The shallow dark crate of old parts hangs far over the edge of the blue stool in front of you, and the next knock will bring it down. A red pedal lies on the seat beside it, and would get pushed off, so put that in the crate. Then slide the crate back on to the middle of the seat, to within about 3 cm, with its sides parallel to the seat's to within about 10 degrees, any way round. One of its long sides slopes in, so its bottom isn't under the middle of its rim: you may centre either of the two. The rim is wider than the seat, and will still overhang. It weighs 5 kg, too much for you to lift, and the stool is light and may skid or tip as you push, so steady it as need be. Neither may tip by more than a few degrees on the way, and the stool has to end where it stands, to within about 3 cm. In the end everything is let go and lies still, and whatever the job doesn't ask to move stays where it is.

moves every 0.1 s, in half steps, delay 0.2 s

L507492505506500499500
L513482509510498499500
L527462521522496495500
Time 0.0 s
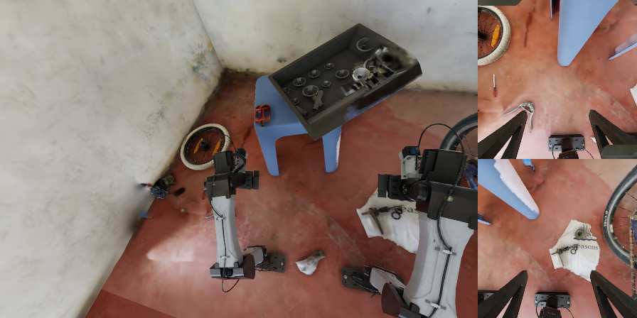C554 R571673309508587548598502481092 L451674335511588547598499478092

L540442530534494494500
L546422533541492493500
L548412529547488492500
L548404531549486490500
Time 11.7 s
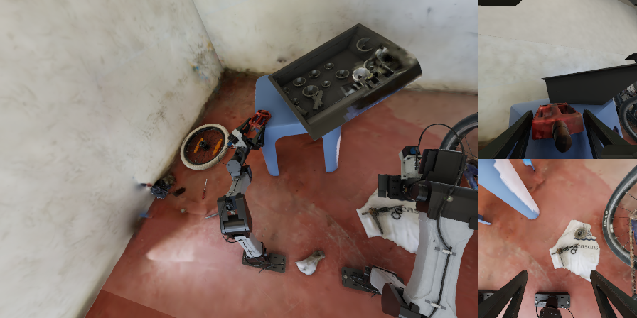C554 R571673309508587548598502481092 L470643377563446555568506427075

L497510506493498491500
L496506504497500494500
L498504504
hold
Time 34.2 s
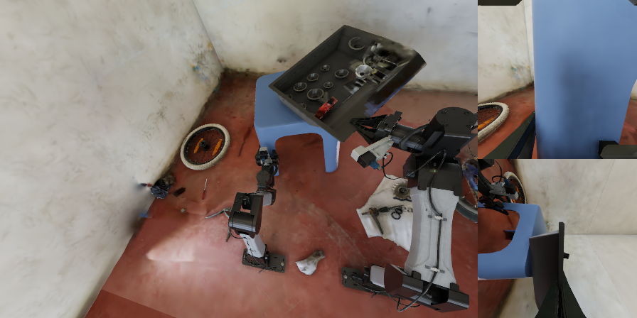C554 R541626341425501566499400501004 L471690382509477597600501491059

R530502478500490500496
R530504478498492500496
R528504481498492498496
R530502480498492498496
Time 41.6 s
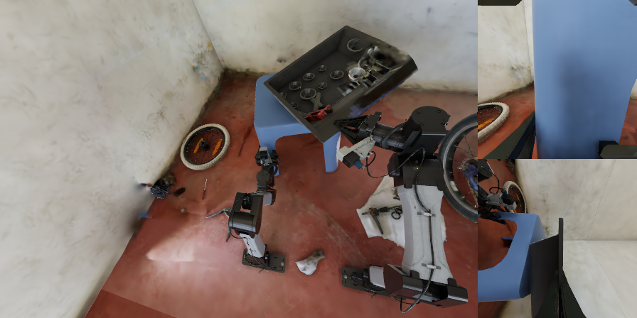C554 R531625343421501561499400500004 L471690382509477597600501491059

R513486527506530499496
R513486527506530499496
R513486527506530499496
R515486526506530499496
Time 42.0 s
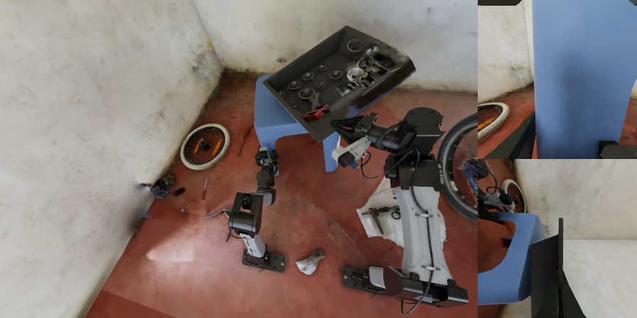C554 R528625343422501563499400501004 L471690382509477597600501491059

R515488526506530499496
R515488526506530499496
R515488524506530499496
R517488526506528499496
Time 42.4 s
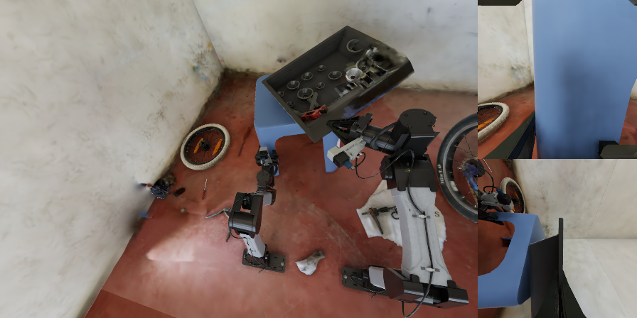C554 R526625344423501564499400501004 L471690382509477597600501491059

R521486524506528499496
R525486523506526499496
R527486523506526499496
R527488523506526499496
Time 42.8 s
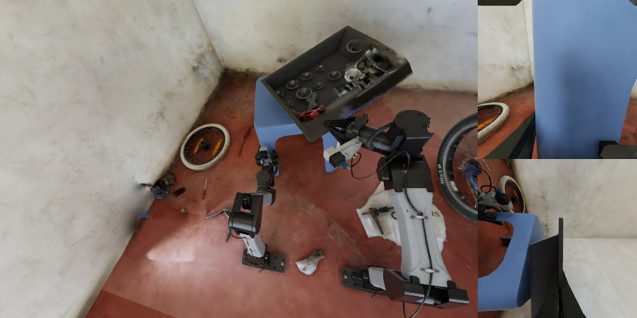C554 R524625344424501565499400501004 L471690382509477597600501491059

R527488523506526499496
R527488523506526499496
R527488523506526499496
R527488523506526499496
R527488523506526499496
R529488523506526499496
R529488523506526499496
R527488523506526499496
R527488523506526499496
R525486523506528499496
R523486524506528501496
R519486524506530501496
R519484524504532502496
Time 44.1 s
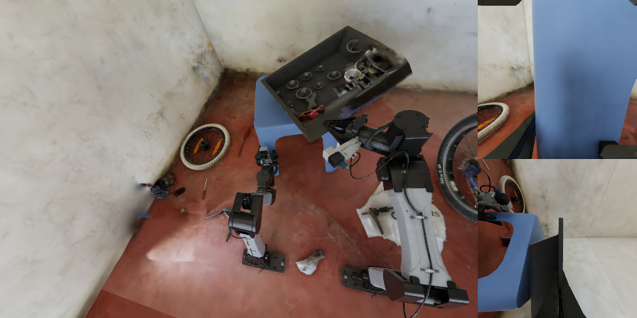C554 R524625344424501565499400501004 L471690382509477597600501491059

R517482526504532502496
R519482524504534502496
R521482524504534502496
R523480524504534502496
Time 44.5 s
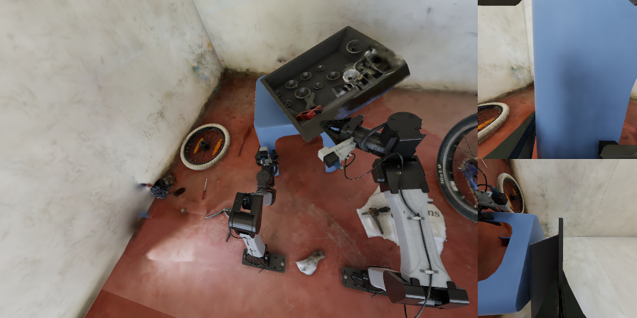C554 R522625345426501567499400501004 L471690382509477597600501491059

R525480523504534504496
R525478523504534504496
R527478521504536504496
R527478521504536504496
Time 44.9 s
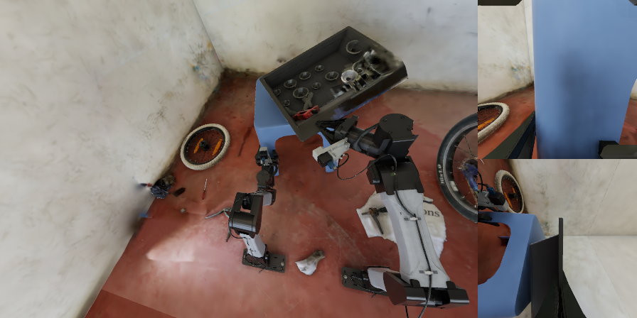C554 R519625346428501569499400501004 L471690382509477597600501491059

R529476521502536504496
R531476521502536504496
R531476521505536505496
R529476521505538505496
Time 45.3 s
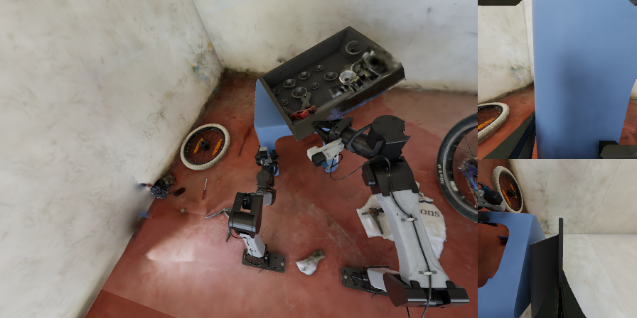C554 R516626346430501571499400501004 L471690382509477597600501491059

R529476521502538504496
R531478521502538504496
R532476518504538504496
R530476519504538504496
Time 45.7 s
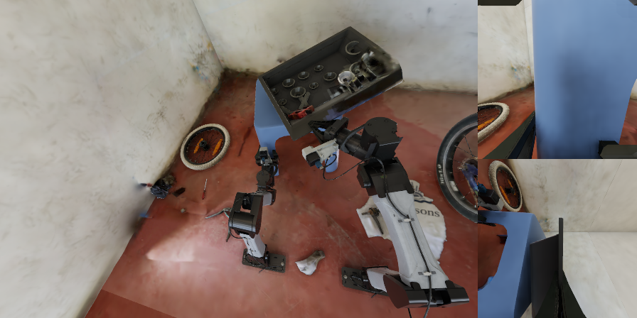C554 R514626347433501574499400501004 L471690382509477597600501491059

R530478519504538504496
R530478519504536504496
R532478518504536504496
R532478518504536504496
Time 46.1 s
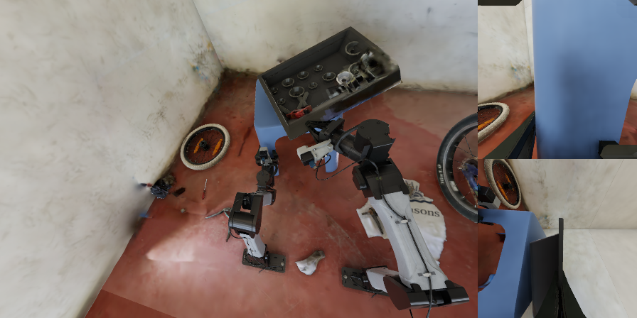C554 R512626348437502577499400501004 L471690382509477597600501491059

R530478519504536504496
R530480519504536504496
R528480519504534504496
R528480519504530504496
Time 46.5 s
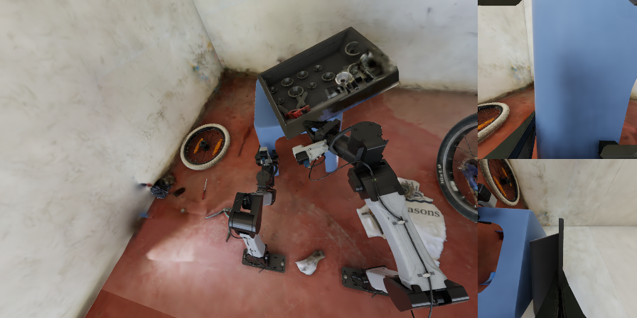C554 R510626349441502580499400501004 L471690382509477597600501491059

R528480517504528504496
R526480517504526504496
R524480519504526504496
R522482520504524504496
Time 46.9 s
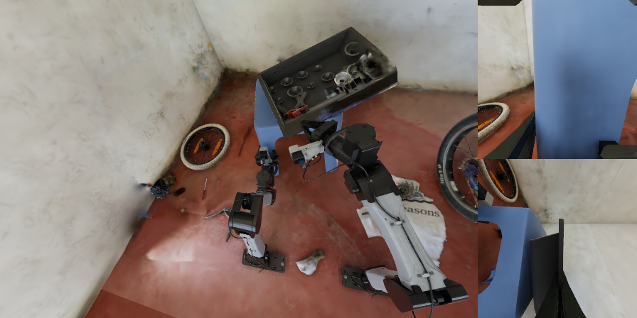C554 R509626349444502583499400501004 L471690382509477597600501491059

R520482520504524504496
R516482520504522504496
R514482520504522502496
R512482521504520502496
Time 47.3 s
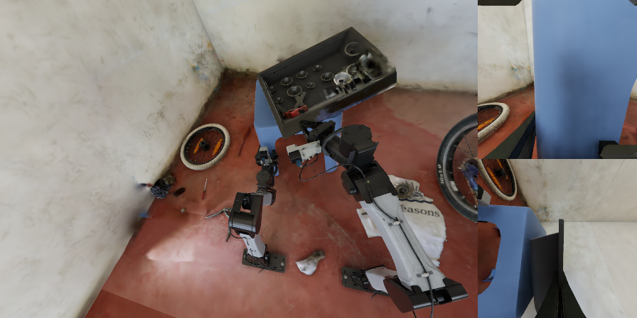C554 R508626350446502584499400501004 L471690382509477597600501491059

R512482521506520501496
R511482523506518501496
R509484523504518502496
R507484523504516502496
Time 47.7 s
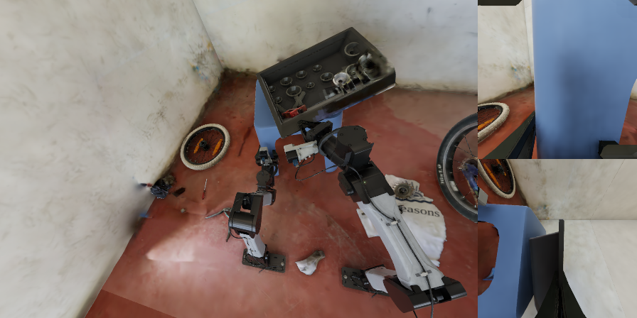C554 R507626350449501586499400501004 L471690382509477597600501491059

R507484523504516502496
R505484524504514502496
R505484524504514502496
R503484524504512502496
